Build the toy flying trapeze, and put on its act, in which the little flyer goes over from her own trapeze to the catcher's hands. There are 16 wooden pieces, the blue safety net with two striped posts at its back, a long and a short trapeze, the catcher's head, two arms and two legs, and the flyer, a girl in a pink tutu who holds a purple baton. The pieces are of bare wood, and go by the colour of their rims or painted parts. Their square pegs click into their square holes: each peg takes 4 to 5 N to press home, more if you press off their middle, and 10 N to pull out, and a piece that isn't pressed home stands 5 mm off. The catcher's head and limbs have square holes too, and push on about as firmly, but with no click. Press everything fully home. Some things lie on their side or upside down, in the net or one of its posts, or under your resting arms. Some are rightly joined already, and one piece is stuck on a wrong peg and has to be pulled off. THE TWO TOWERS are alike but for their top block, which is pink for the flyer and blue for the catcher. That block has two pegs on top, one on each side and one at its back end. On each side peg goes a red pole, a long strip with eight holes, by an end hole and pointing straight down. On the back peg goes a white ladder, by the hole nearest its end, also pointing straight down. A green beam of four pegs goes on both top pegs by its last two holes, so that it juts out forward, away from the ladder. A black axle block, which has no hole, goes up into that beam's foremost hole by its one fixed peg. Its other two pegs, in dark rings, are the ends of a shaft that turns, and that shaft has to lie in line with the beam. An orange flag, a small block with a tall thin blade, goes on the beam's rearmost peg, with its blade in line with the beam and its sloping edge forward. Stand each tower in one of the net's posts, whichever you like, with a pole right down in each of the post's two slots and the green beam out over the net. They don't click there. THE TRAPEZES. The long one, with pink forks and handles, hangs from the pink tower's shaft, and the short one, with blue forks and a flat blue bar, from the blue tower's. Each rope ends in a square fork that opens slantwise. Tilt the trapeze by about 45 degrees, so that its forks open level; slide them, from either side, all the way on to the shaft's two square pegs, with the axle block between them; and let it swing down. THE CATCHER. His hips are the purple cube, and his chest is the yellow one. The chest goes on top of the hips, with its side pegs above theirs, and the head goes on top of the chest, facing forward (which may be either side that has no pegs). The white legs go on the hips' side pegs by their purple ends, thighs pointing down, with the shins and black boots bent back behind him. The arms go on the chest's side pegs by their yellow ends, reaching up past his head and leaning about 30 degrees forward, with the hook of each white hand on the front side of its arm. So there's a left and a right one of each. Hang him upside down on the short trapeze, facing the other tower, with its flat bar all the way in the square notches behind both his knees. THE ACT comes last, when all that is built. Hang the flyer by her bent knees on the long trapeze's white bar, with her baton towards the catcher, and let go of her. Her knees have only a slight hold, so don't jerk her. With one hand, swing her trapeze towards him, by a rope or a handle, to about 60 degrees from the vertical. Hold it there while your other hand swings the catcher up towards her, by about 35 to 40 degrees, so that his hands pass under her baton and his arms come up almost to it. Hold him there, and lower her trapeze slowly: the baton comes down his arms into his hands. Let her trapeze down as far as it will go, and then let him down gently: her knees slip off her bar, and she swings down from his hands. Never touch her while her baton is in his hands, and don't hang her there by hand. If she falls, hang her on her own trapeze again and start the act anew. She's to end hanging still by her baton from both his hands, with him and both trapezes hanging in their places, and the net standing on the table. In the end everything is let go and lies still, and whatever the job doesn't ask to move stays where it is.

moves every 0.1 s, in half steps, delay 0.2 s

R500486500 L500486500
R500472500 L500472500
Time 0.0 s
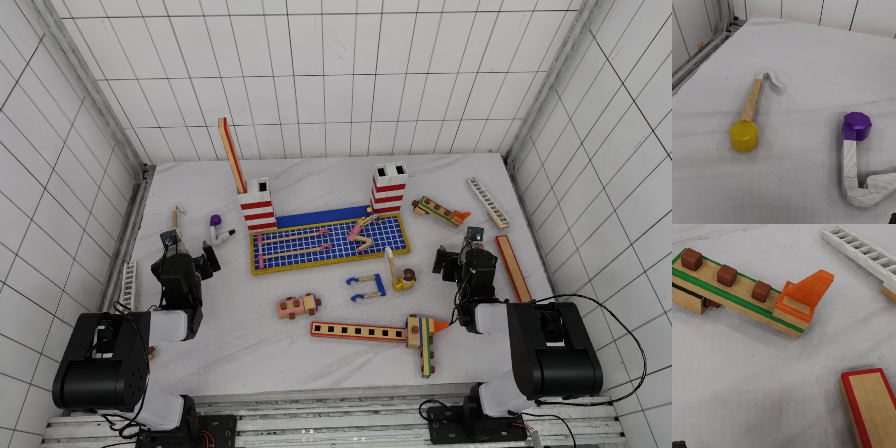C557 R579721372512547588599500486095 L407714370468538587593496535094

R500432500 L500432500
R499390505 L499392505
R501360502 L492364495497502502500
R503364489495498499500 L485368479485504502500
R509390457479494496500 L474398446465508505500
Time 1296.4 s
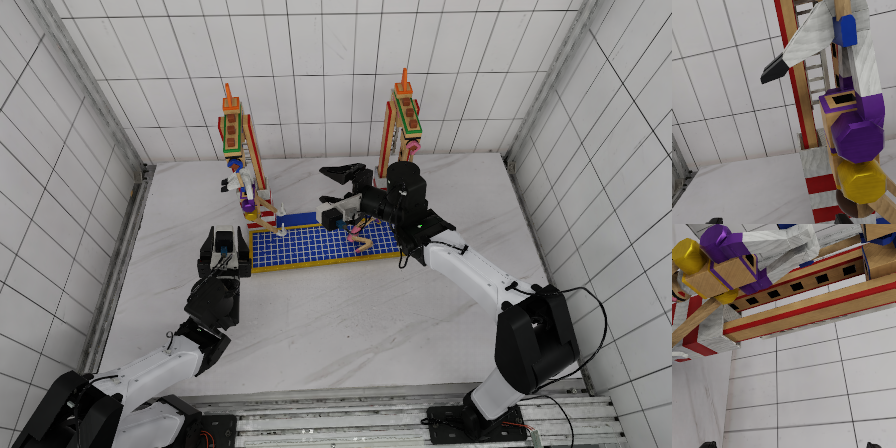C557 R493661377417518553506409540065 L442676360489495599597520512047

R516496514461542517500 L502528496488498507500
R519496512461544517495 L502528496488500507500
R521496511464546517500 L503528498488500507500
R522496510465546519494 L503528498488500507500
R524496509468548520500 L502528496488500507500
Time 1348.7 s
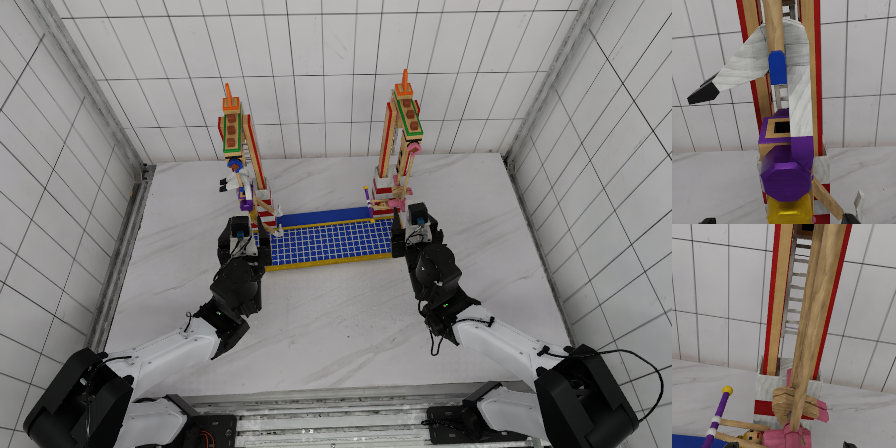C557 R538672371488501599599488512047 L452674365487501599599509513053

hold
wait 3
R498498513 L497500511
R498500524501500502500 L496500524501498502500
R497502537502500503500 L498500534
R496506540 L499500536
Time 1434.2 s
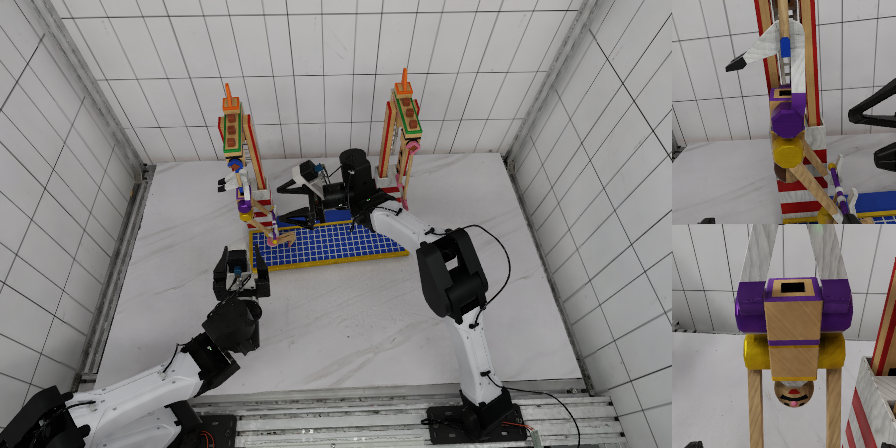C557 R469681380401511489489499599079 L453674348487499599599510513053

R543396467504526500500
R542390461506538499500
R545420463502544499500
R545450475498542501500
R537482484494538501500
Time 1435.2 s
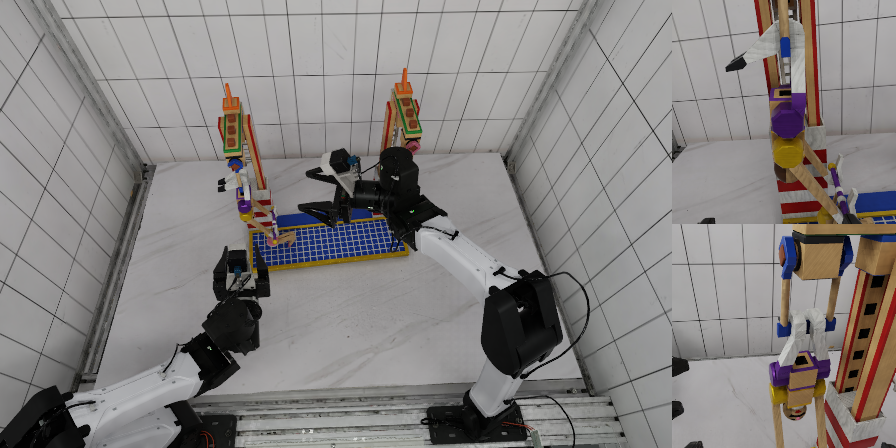C557 R485657369402511519519495598079 L453674348487499599599510513053

R521494499502512503500
R517494501503510505500
R515502502502510503500
R516506504499510503500
R518506506499510503500
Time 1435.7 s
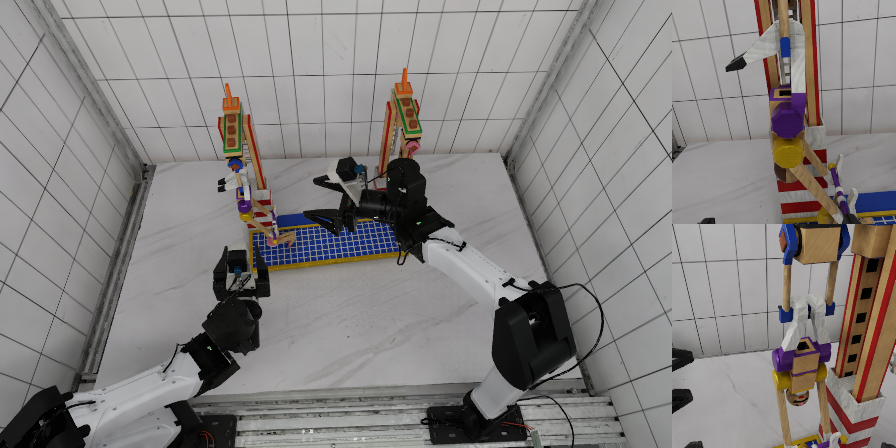C557 R487658366403511522522497597079 L453674348487499599599510513053

R514502508499508503500
R508498509502506503500
R505496509502506503500
R504498510
R505500509
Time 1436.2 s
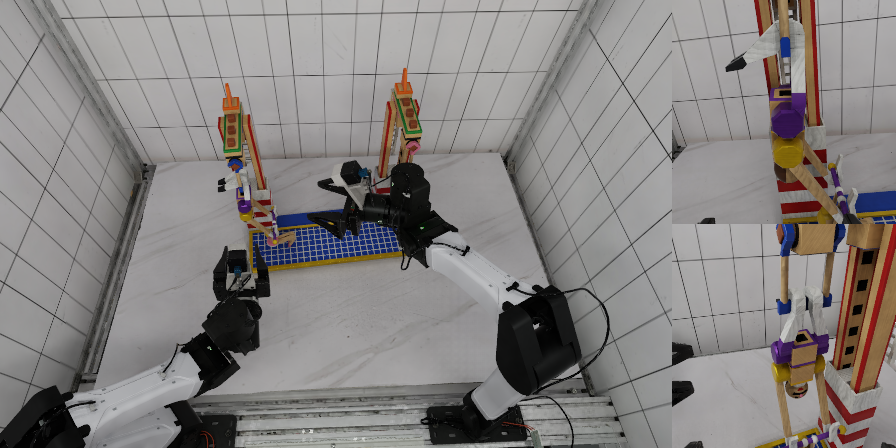C557 R489659365404511524524497597079 L453674348487499599599510513053

R504500507
R504500507
R504500507
R504498507
R502498508
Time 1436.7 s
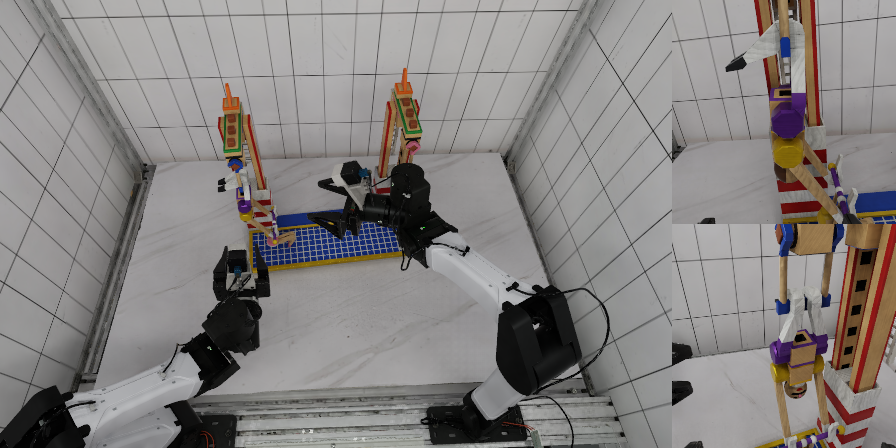C557 R489659365404511525525497597079 L453674348487499599599510513053

R502498508
R504498507
R504498507
R504498507
R504498507
R504498507
R502498508
R501498506
R502498503
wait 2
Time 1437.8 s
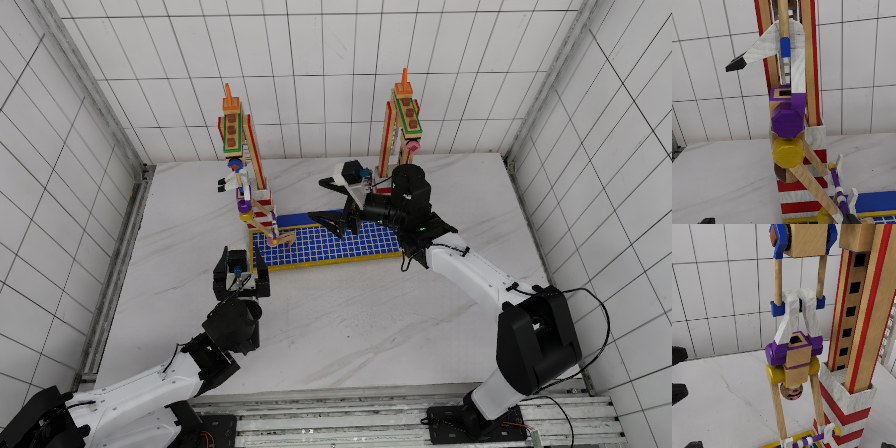C557 R489658366404510526526497596079 L453674348487499599599510513053

hold
hold
hold
hold
hold
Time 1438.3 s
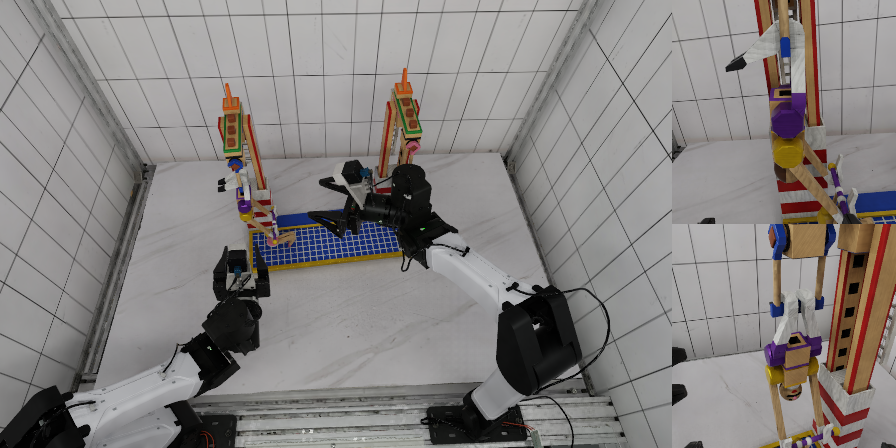C557 R490658366404509526526497596079 L453674348487499599599510513053

done
